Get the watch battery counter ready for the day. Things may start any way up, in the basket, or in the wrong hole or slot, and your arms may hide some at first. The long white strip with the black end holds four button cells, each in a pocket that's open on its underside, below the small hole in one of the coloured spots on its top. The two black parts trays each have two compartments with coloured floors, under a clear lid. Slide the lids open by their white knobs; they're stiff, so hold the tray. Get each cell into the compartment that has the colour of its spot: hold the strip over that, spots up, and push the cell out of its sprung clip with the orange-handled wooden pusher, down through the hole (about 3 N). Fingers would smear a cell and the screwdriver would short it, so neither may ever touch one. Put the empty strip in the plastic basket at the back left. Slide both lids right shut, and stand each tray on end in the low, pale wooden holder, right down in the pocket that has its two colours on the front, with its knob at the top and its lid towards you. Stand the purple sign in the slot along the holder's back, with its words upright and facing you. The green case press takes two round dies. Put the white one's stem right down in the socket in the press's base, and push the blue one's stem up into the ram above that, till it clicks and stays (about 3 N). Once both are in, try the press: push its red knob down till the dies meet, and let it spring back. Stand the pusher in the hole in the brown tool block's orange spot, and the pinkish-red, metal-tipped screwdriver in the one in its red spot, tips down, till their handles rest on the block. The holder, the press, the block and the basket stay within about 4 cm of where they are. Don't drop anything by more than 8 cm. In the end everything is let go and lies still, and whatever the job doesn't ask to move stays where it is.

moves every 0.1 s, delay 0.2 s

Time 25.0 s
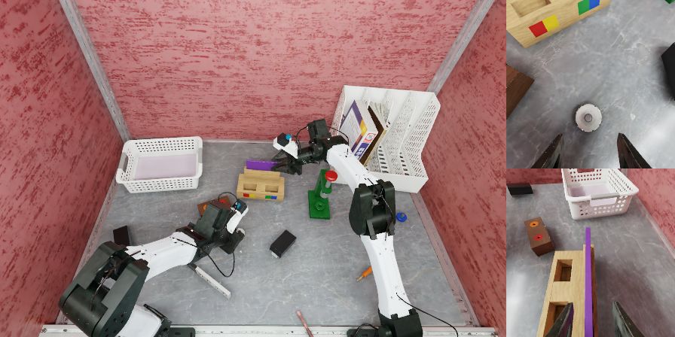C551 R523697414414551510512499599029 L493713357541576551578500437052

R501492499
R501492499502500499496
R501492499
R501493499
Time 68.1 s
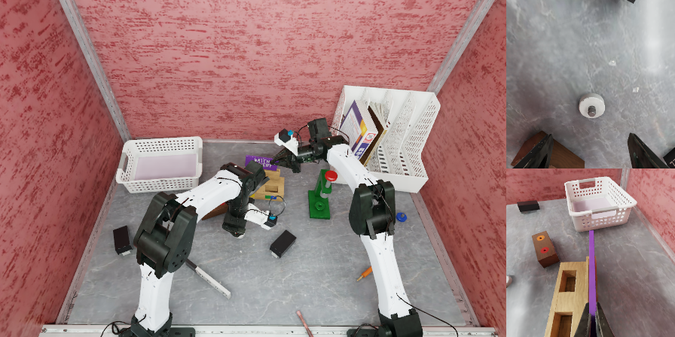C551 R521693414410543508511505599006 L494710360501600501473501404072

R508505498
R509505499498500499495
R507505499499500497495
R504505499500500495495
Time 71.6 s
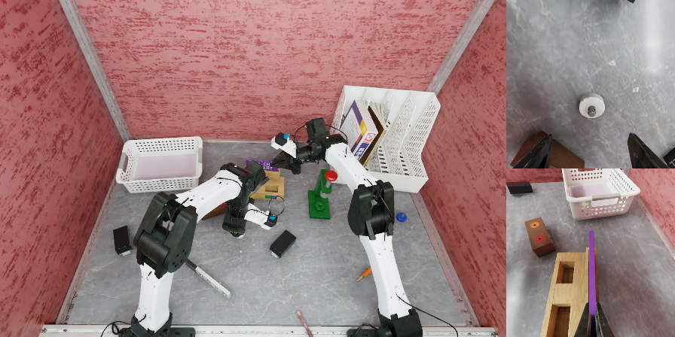C551 R521696413415552510511499599006 L494710360501600501473501404072

R501505500498500500515
R500504498
R499504498498499502500
R499504497498498503500
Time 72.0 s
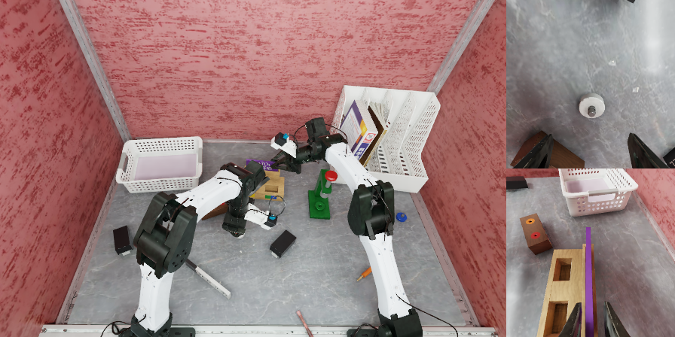C551 R522696414417555512513498599024 L494710360501600501473501404072

R508497492497498503500
R518491487497498503500
R525481489497498503500
R530465495499498504500
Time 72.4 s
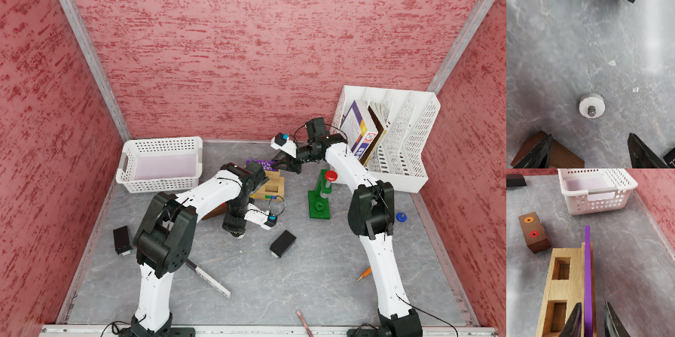C551 R523697414418556512513498599024 L494710360501600501473501404072

R522461499502498506500
R510471497501497506500
R500496489495496505500
R496499489494496505500
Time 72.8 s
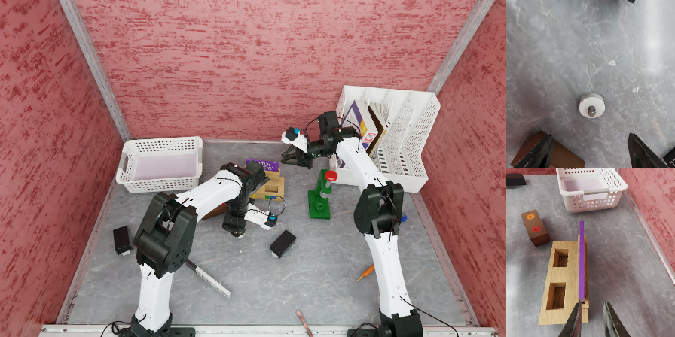C551 R532690415419556515515494599024 L494710360501600501473501404072

R495499492496496506500
R495501493496497506500
R494503493496497506500
R495503493496497506500
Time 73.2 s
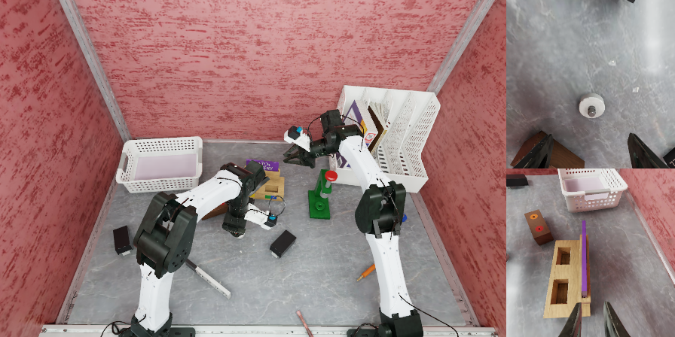C551 R533689414419557514515495599024 L494710360501600501473501404072

R494500494496497506500
R494497495497497506500
R494496495498497506500
R494498495497497506500
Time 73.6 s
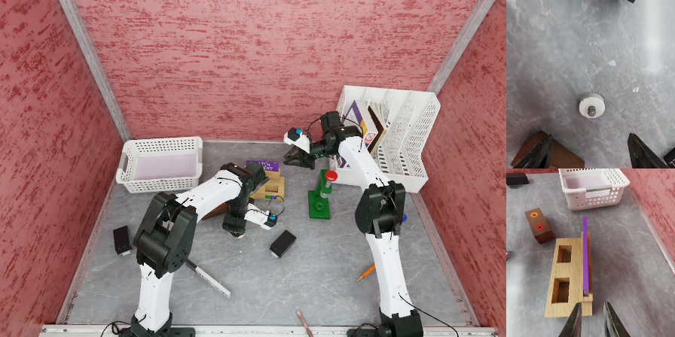C551 R533690413419558514515497599024 L494710360501600501473501404072

R494499494497497506500
R494499494497497506500
R494499494497497506500
R494499494497497506500
R494499494497497506500
R495499495497497506500
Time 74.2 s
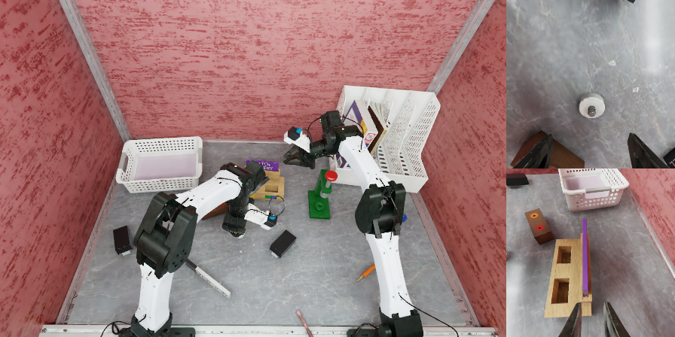C551 R533690414419557514514497599024 L494710360501600501473501404072

R496498496498498505500
R497499498498498503500
R498500499
hold
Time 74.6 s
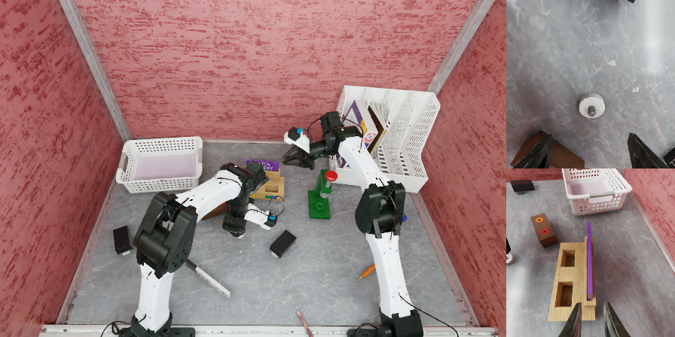C551 R532689412417555511513499599024 L494710360501600501473501404072

R499503498
R499506498
R499506498
R499506499
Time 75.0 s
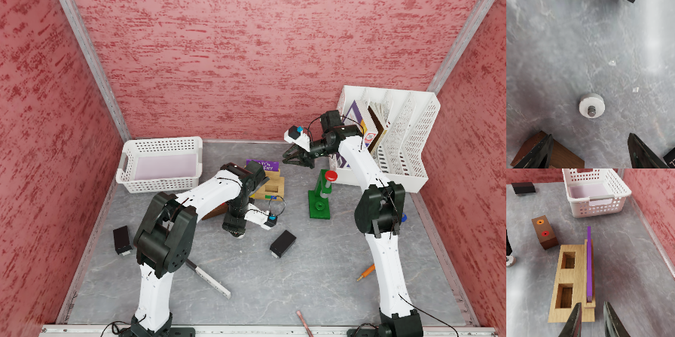C551 R532688413417554511512498599024 L494710360501600501473501404072

R499506499 L503510502
R499506499 L505519504
R499505499 L506524505
R499505499 L504527503
R499505499 L502527501
